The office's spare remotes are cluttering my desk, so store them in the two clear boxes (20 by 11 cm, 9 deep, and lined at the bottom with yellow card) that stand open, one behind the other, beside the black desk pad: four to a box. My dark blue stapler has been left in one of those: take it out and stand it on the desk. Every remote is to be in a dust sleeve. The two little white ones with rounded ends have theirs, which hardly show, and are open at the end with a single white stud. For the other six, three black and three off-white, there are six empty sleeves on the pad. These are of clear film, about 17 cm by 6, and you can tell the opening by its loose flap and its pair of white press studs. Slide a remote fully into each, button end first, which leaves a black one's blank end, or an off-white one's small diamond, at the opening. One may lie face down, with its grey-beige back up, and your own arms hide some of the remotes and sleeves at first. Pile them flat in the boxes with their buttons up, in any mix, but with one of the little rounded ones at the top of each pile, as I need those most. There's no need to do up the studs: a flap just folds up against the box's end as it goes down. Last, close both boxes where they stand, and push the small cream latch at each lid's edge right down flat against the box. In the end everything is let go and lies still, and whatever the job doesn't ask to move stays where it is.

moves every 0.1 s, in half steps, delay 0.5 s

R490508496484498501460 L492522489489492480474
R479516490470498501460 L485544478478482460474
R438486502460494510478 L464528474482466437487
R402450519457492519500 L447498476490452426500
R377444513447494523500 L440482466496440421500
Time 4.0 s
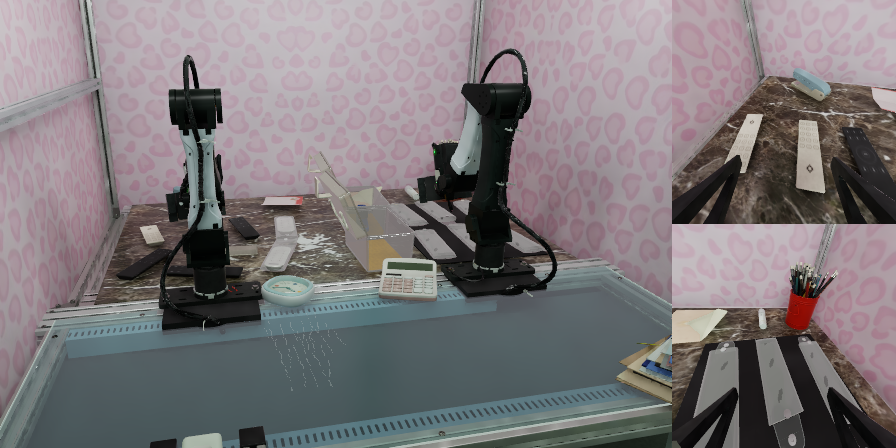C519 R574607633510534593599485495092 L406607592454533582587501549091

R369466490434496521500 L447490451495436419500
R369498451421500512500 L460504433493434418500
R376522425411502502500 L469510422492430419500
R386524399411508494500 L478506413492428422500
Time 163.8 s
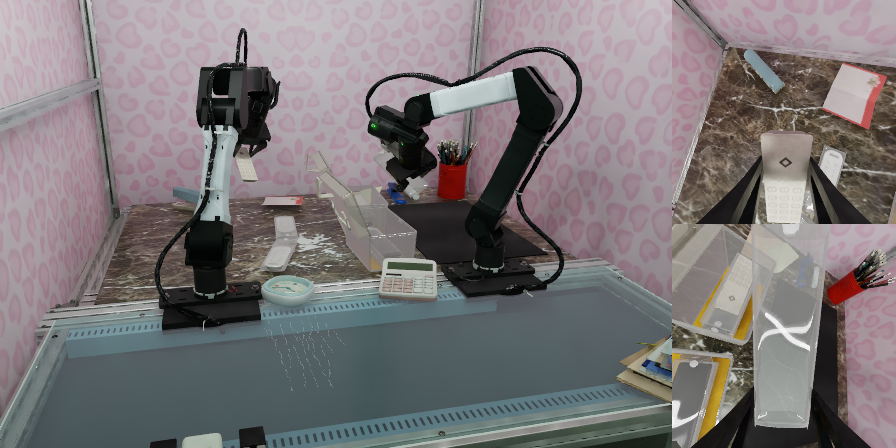C519 R542591588505569572582456537054 L440579628464580547587512547043

R497482500514502512490 L606350454561488477490
R504482507513504510490 L604352447561488472490
R505480511511506509490 L599360438559490469490
R505480511513506507490 L592370431554490467490
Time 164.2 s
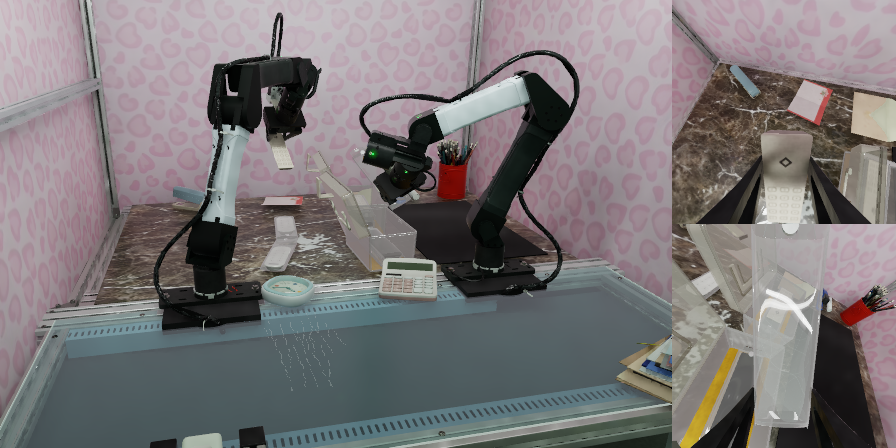C519 R533593575486558580582461542054 L464567626466570563588501547043

R505482511511506506490 L568396441544492471490
R505482511511506506490 L546422453536492477490
R504484510510504504490 L513442471529492484490
R504488507507502504490 L490458481520492492490
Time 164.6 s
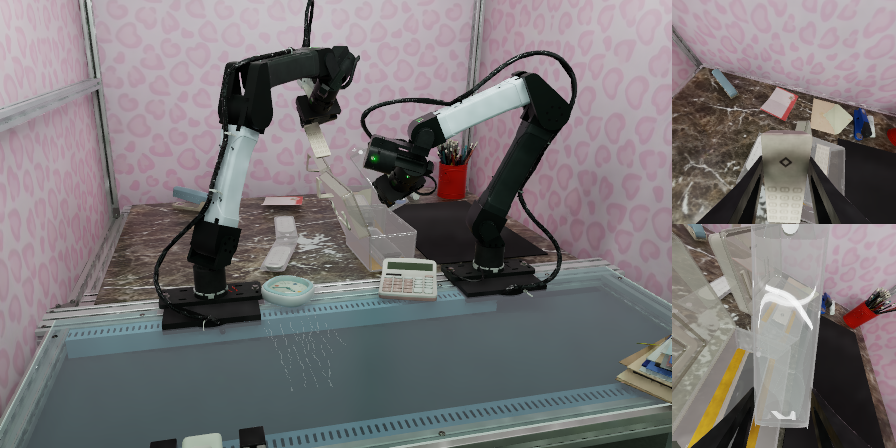C519 R532594574483557581582463543054 L488557618474559576589484543043

R501490504506502503490 L482462490516492493490
R498490504 L482460495514492495490
R498492504 L482460495513494496490
R497492503 L483462494511496497490
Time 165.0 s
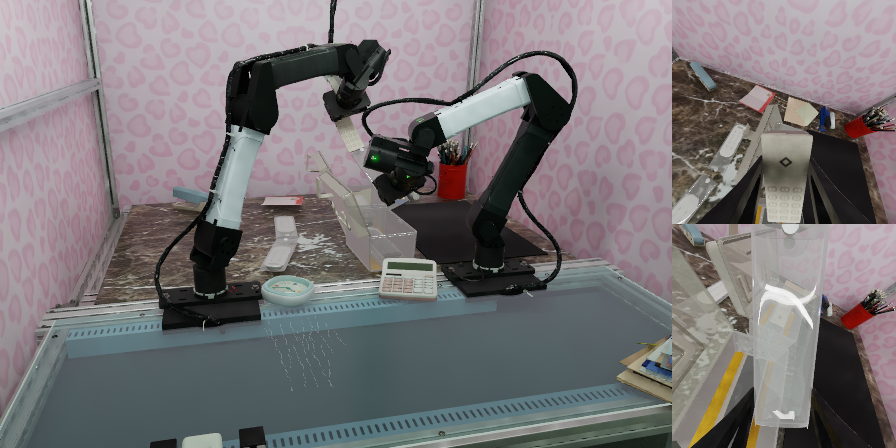C519 R533592575484554582584463541054 L503551609481552584588471538043

R497494503 L485462495511496497490
R497494503 L483464494510496496490
R497496500 L486466494509496497490
L489474497507498499490
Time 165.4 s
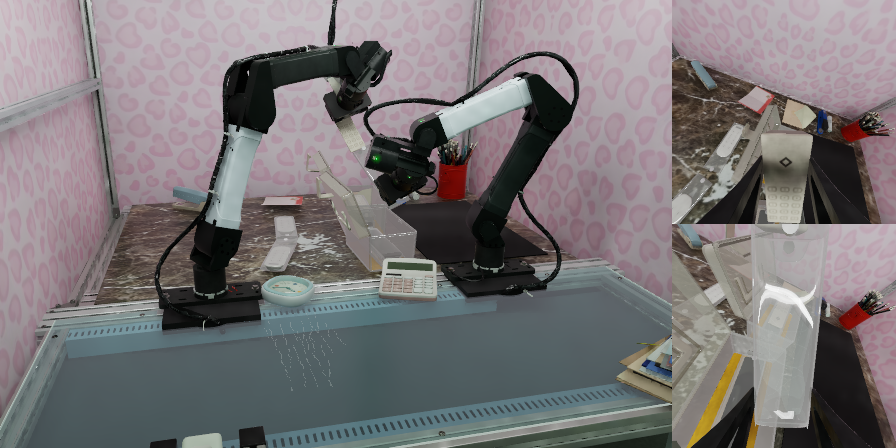C519 R533592575484553583584463540054 L502551609480550584587469539043

R499504496 L493480498506498500490
R499506496493498498490 L496486498
R499506496493498498490 L499492501
R499506496496498498490 L501496501
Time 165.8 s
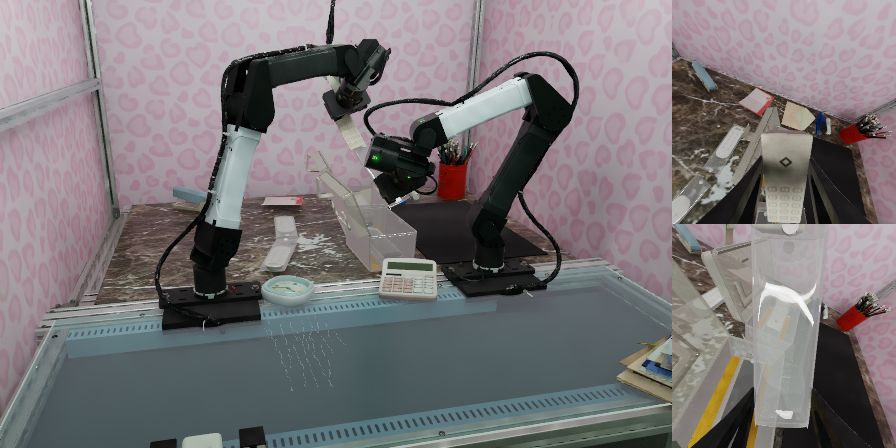C519 R533591576484550585585463538054 L501549608480548585586467539043

R497506494496498498490 L501496501
R499506496494498497490
R499506496
R500506497
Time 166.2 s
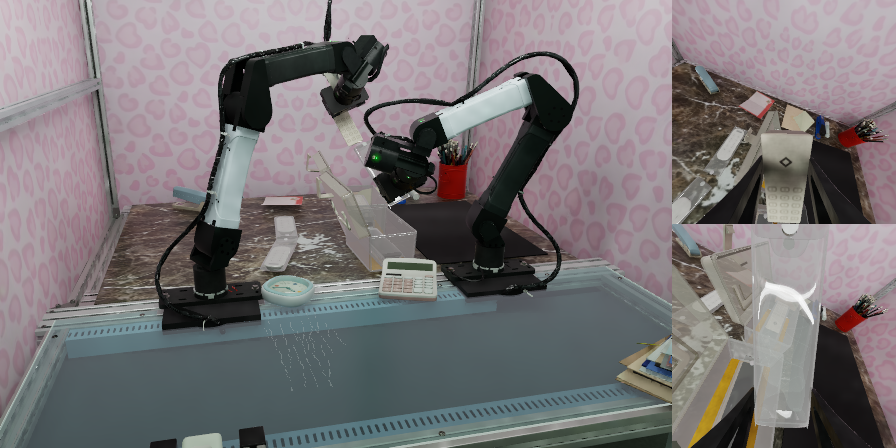C519 R533590576484550585585463537054 L500547608479547586586467539043

R501506499
R501504499
hold
hold
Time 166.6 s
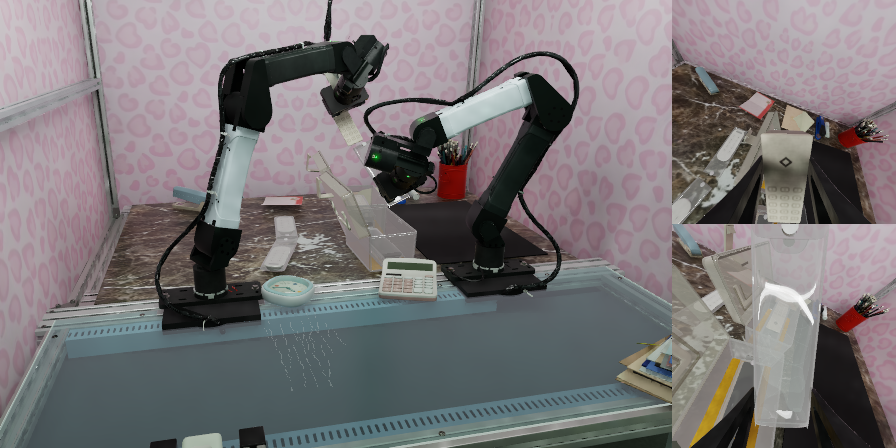C519 R533590576484551584585464538054 L500547608479546586586467539043

hold
hold
hold
hold
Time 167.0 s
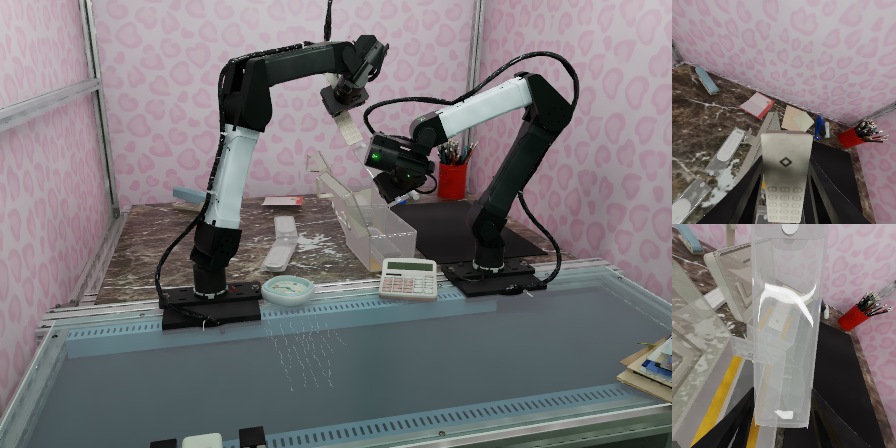C519 R533591575484552584584463539054 L500547608479546586586467539043

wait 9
L503502500501498499490
L506504500503496497490
L513508496502496496490
L517514495503496497490
L517520492
L514528492
L510532490
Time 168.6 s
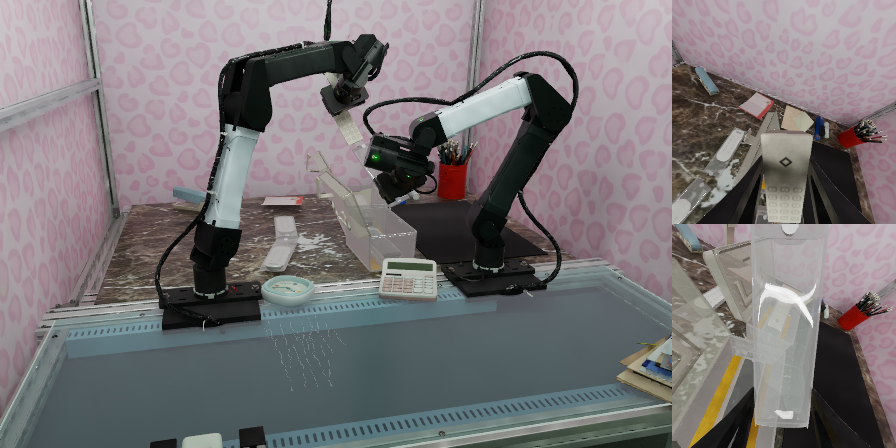C519 R533591575484552584584463539054 L500547608479546586586466539043

L507534490494496506490
L505532487494498506490
L502528487494498508490
L502528484493498507490
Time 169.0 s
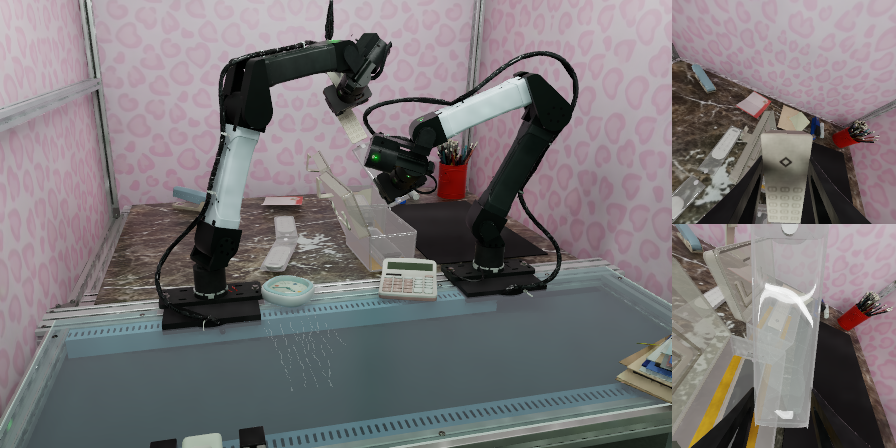C519 R533591575484552584584463539054 L502545607480544587584463538043

L500530483490498507490
L499534490486502505490
L497534497482504504490
L500538503479506501490
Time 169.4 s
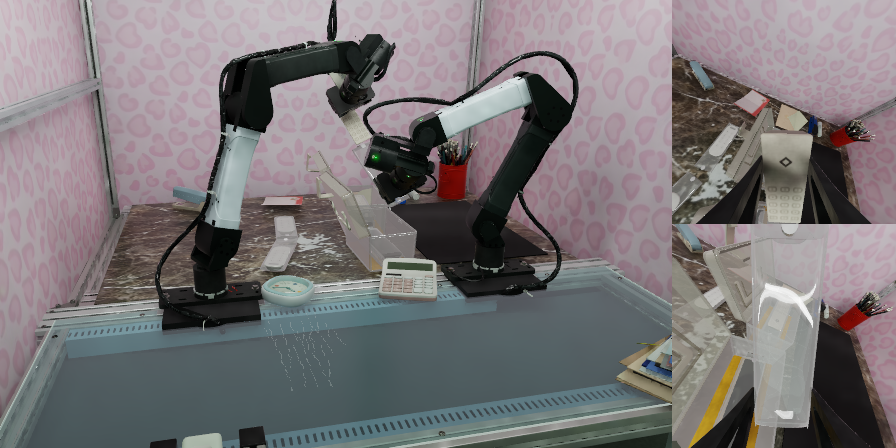C519 R533591575484552584584463539054 L504546605481544588584461538043

L503542506473508498490
L504552513470508498490
L507560516469510499490
L510568513469510499490
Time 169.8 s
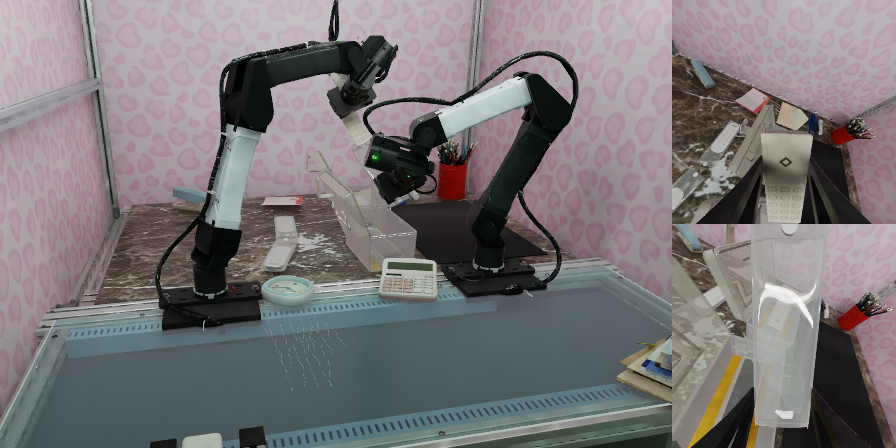C519 R533591575484552584584463539054 L504547603481546587584462538043

L513570510472508499490
L513562507476506501490
L511556506480504502490
L510552504484502504490
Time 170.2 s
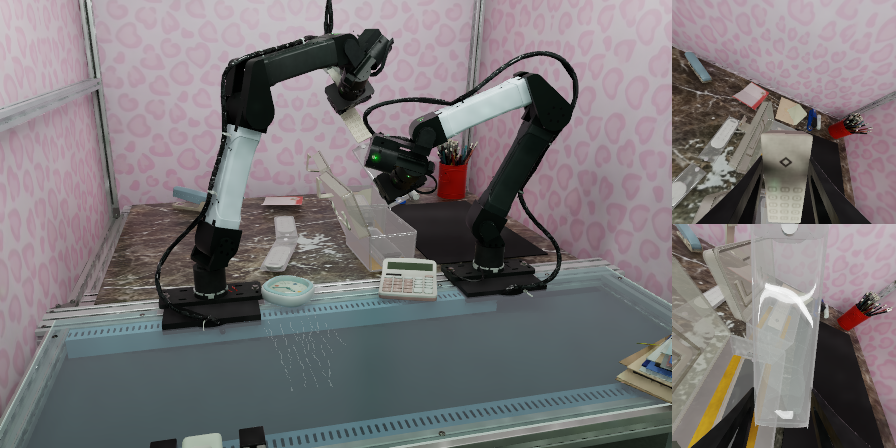C519 R533591575484552584584463539054 L504546605486552584584461538043

L507548504487502504490
L506546506487500504490
L506546506487500504490
L504546504489500505490
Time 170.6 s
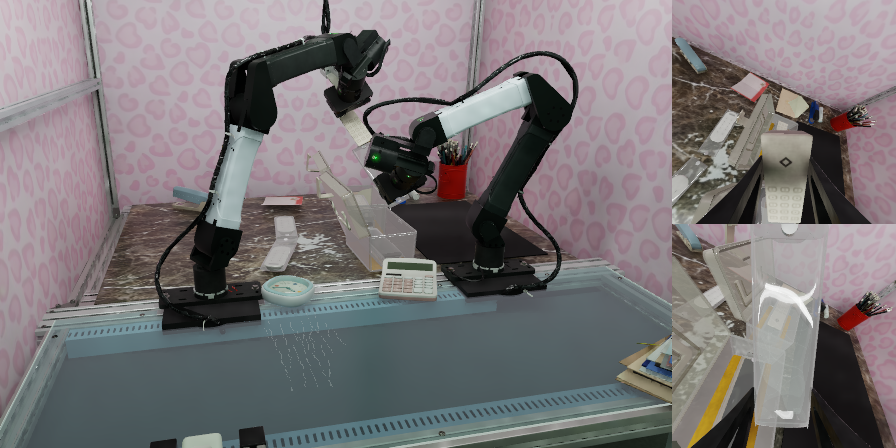C519 R533591575484552584584463539054 L505549605490558581584462538043

L503544506489500505490
L503542506489500505490
L501538504490500507490
R499496501 L498532504491500505490
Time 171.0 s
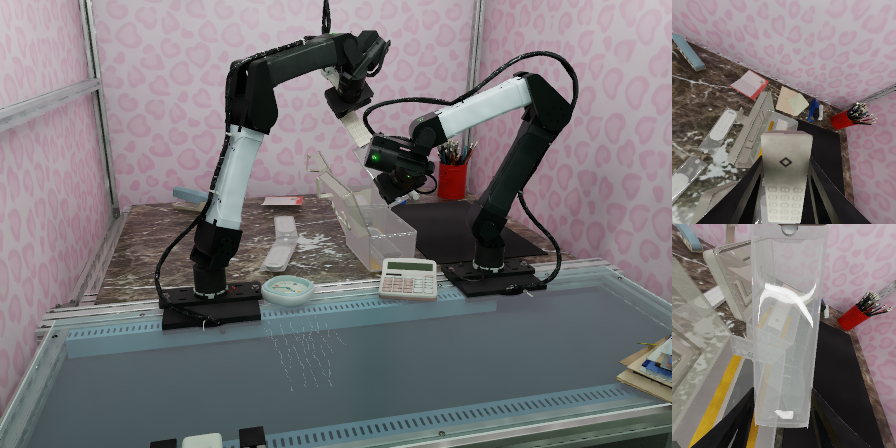C519 R533591575484552584584463539054 L505550605490559580584462538043

R498492504 L497522503496498504490
R498492504 L496514501
R498492504 L496510501
R498492504 L496508501
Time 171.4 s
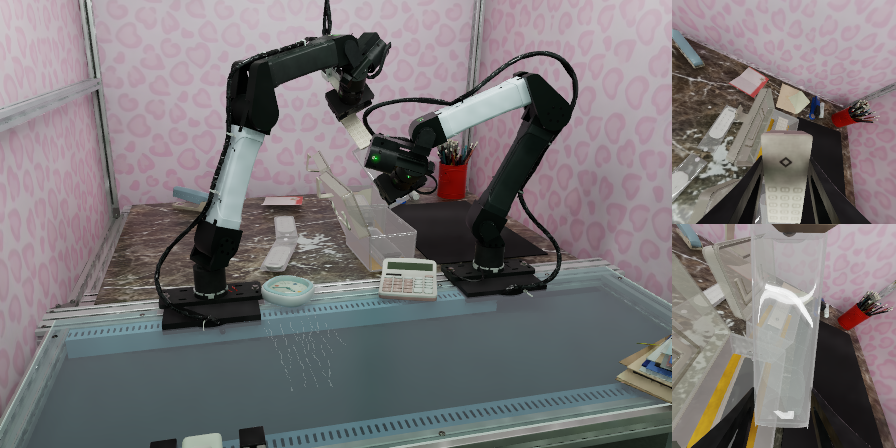C519 R533592575484554583584462540054 L506552605491562578584463539043

R498492504 L496508501
R498492504 L496506501
R498492504 L497502500
R500494503
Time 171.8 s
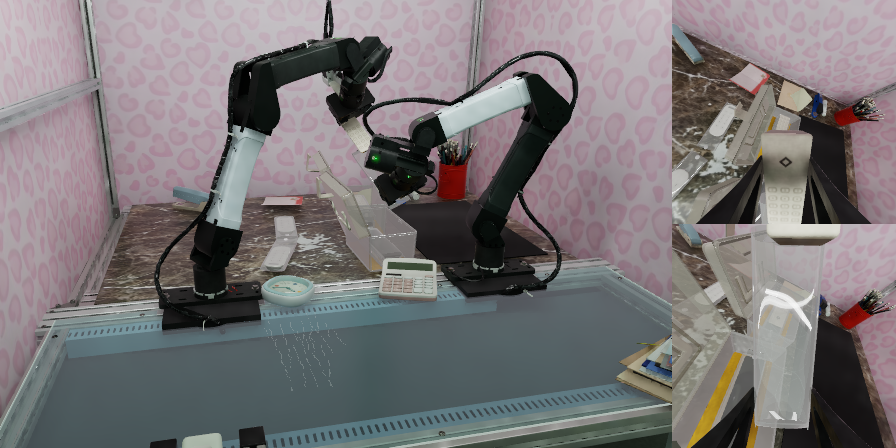C519 R533592575484554583584463540054 L506554606491563577584463540043

R501494504 L497498500
R501494504 L497496500
R503494503 L497496500
R501496501 L497496500
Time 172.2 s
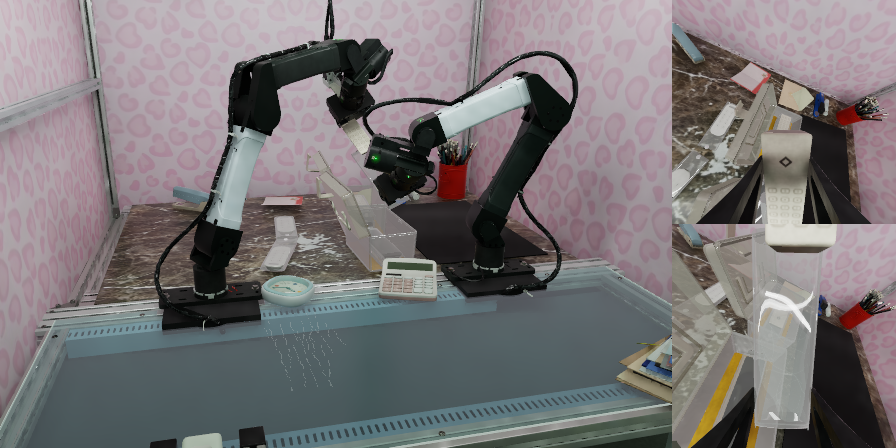C519 R533592575484554583584463540054 L506555606490563577584464540043

R503496503 L497496500
R503498503
hold
hold
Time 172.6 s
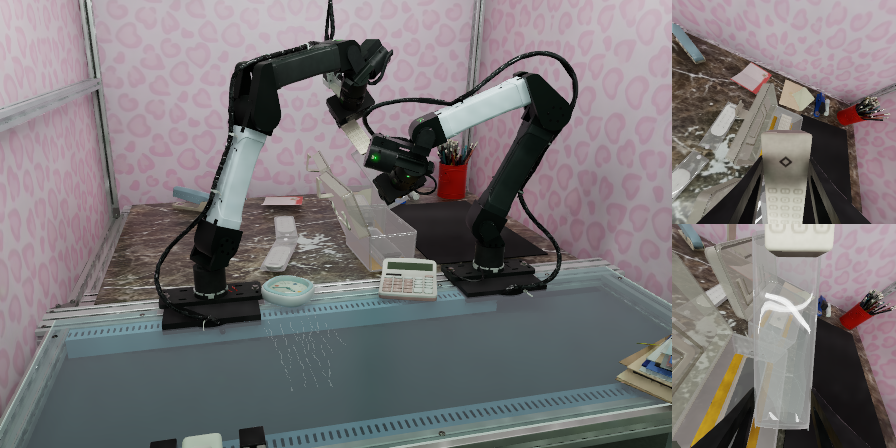C519 R532592575484553583584463540054 L506555606490563577584465540043

hold
hold
R503502497 L496496501499502501490
R504504496 L493494504497504503490
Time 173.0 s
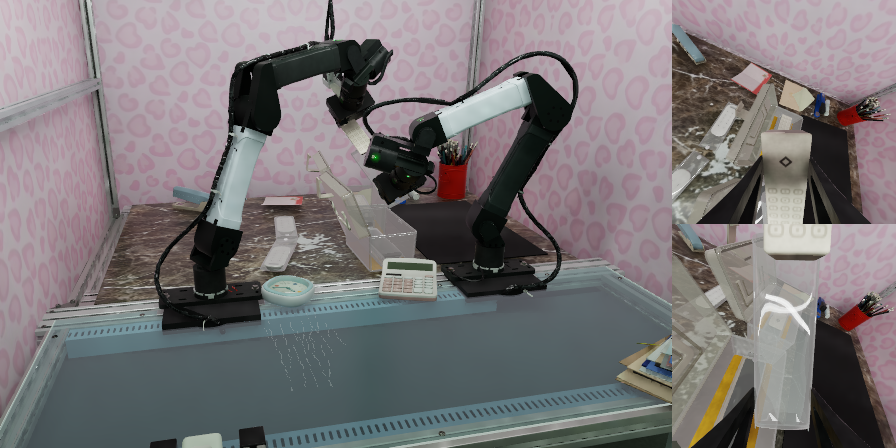C519 R532591575484552584584463540054 L506555606489563577584465540043

R509506495 L487488512
R511510492499502501490 L483480519
R510512490 L480468525501500499490
R509514486 L480458528507498496490
R506514486499498499490 L484452524516494496490
R505516487501494499490 L490446515524492496490
R504516490501494499490 L494444508528490498490
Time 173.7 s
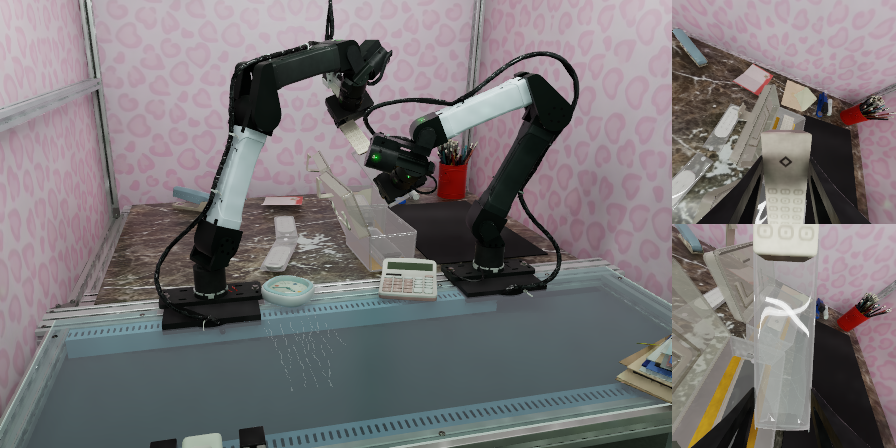C519 R533591575484551585585463538054 L504556607488564576586469540043

R500512492503494500490 L494442503534488501490
R497518491500492497490 L502440493534490498490
R497524491499492496490 L503432486535492497490
R495520491499492496490 L508424476535494494490
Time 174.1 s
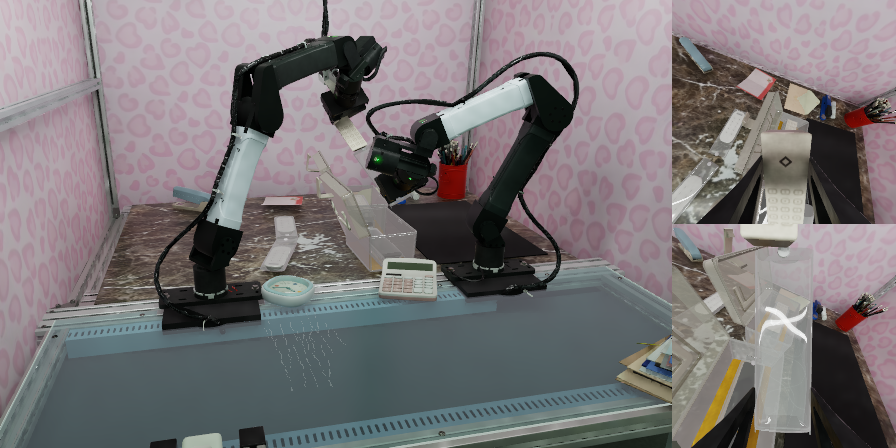C519 R534591575483548586586464537054 L501554609486564576587471541043

R495518491499492499490 L508420473534496492490
R496522490496492496490 L509430475527498491490
R499526490493492493490 L510442476521502488490
R499528490492492491490 L512452478517504486490
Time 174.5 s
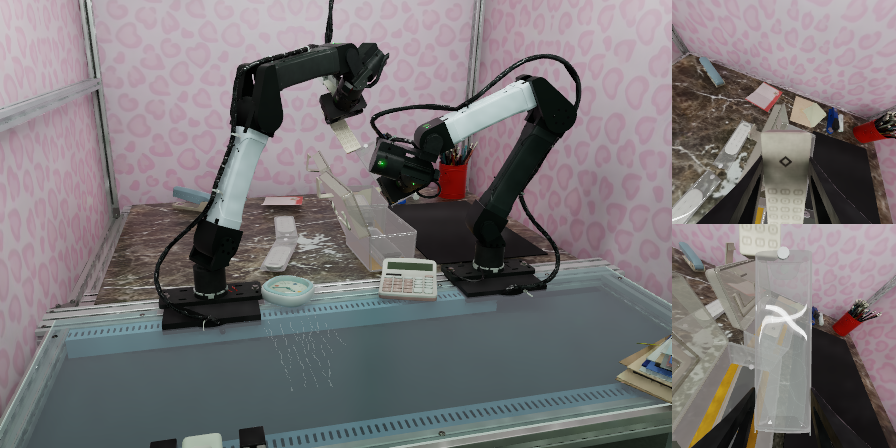C519 R534590575481542589586464535054 L498554612474554580586476545043

R499528490490492490490 L513458479514504483490
R497526489489492491490 L519462479513504482490
R497524489489492491490 L523470478512506480490
R497526489489494491490 L525478476510506482490
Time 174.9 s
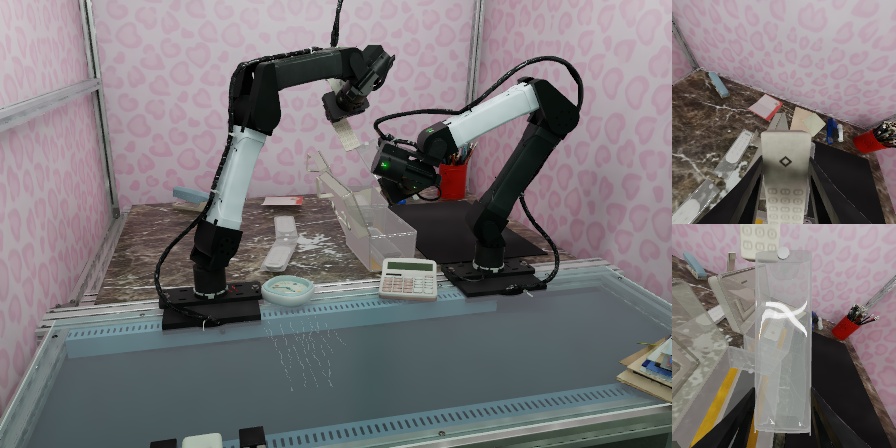C519 R534589575479537590587465535054 L499551610469545584586475545043

R496524490489494491490 L527482477507508482490
R495520491489494494490 L527476479506508480490
R495516491490496496490 L527472482506510477490
R496514493493496496490 L526470484506510477490
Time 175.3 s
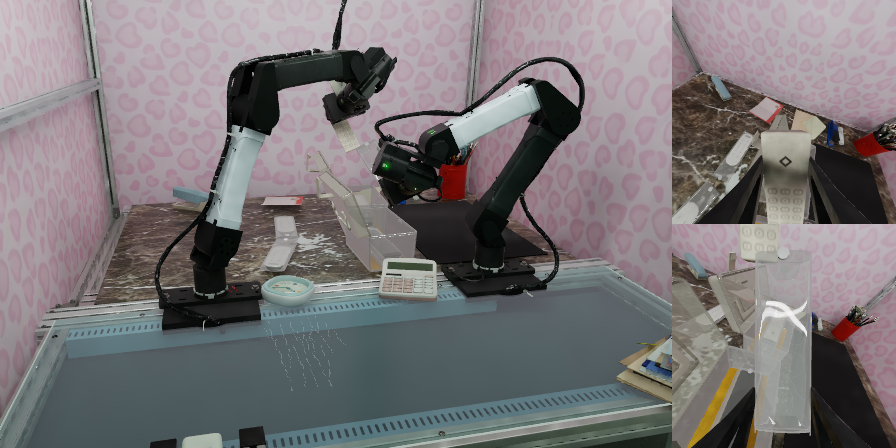C519 R534590575479537590587464535054 L499551609468542585586476545043

R497512494494498497490 L523470484505510479490
R500508497 L522468485506508477490
R500504500 L520466486508508479490
L516466488506508480490
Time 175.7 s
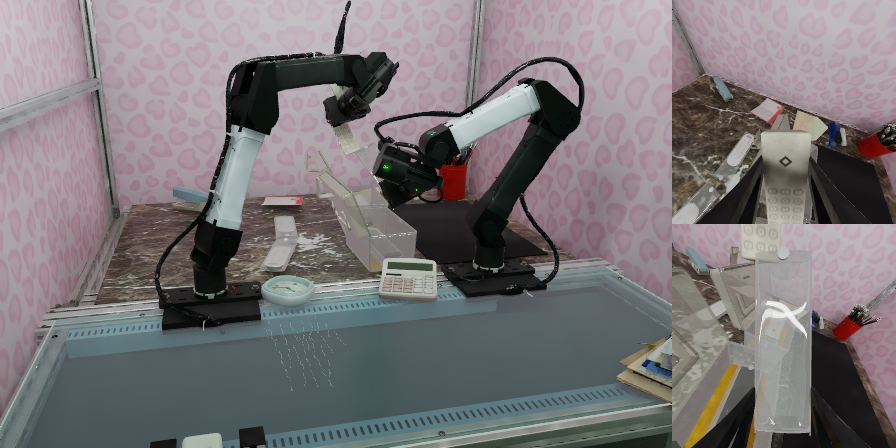C519 R534591575478539589585463537054 L499553608467541585586476545043

L509468492506504483490
L502480496504502490490
L501492501
L503500503
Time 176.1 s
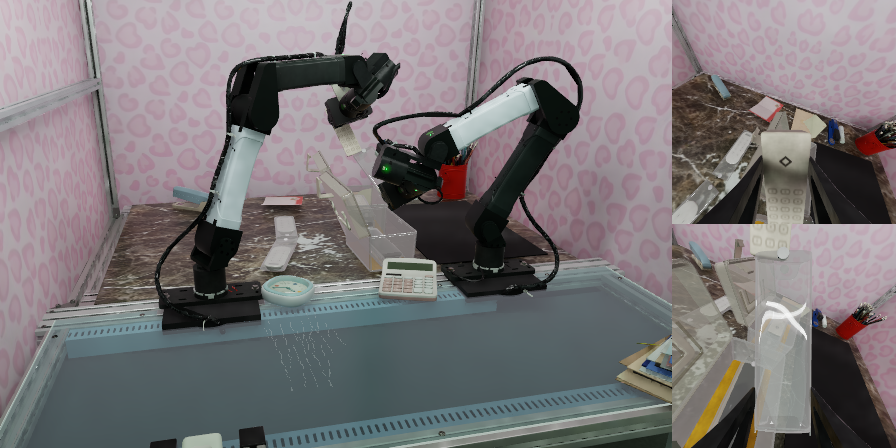C519 R534593574477542588584463539054 L501553607469542585586474544043

hold
hold
hold
hold
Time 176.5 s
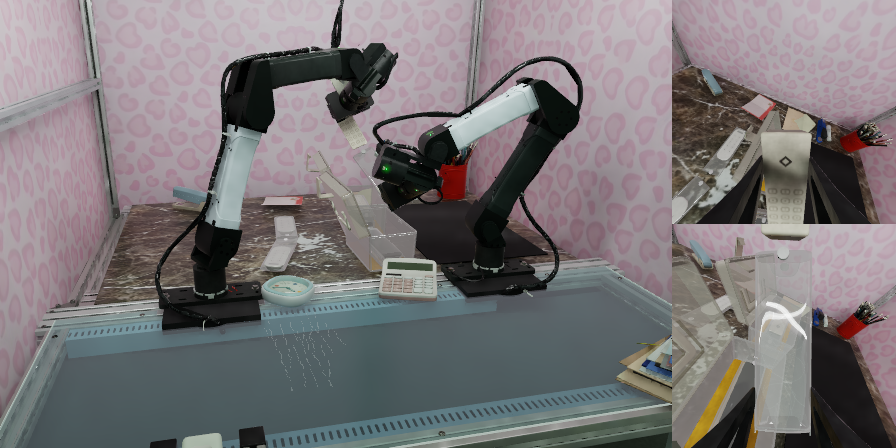C519 R534593574477542588584463539054 L502549606474542587585467541043

hold
hold
hold
hold
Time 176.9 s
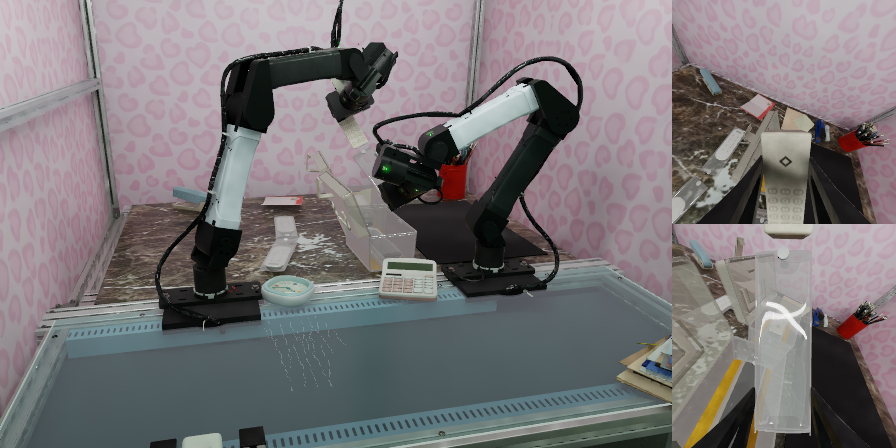C519 R534593574477542588584463539054 L502549606475542587585466541043

hold
hold
hold
hold
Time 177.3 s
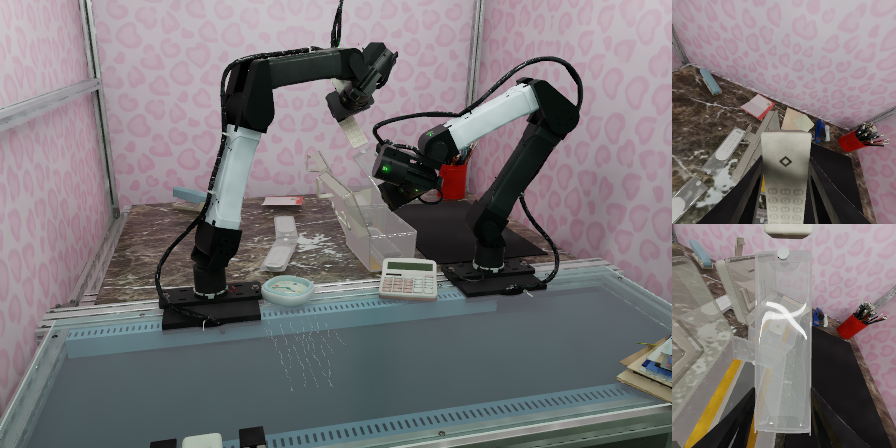C519 R534593574477542588584463539054 L502549606475542587585467541043

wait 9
L498506504
L496508510497498497490
L493514513
L494518514494500494490
L491518511494500494490
L493520510494500494490
L503522500496502496490
L510522493496502496490
L510520490
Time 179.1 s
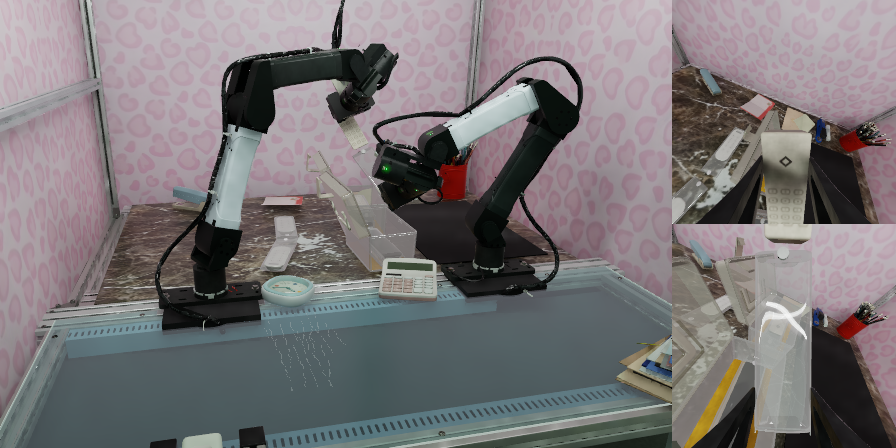C519 R534593574477542588584463539054 L502549607474542587585467541043

L509514492
L507514493
L507514493
L506514494
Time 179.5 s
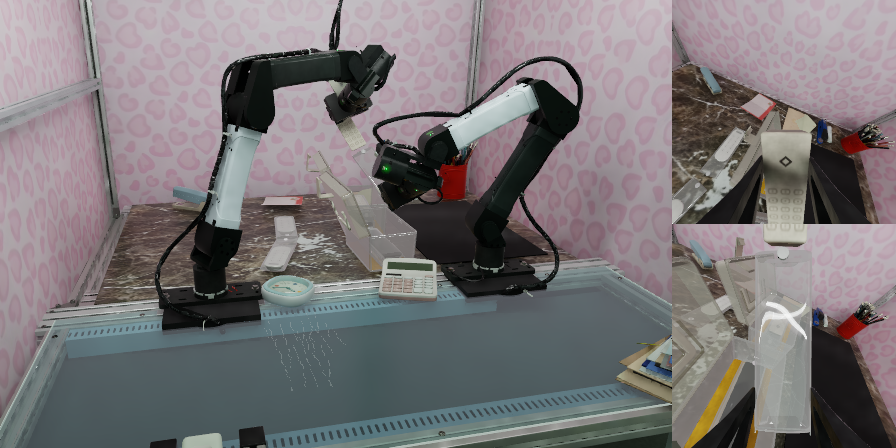C519 R534593574477542588584463539054 L501551608474543586584467542043

L506514494
L506514494
L504514496
L503510497
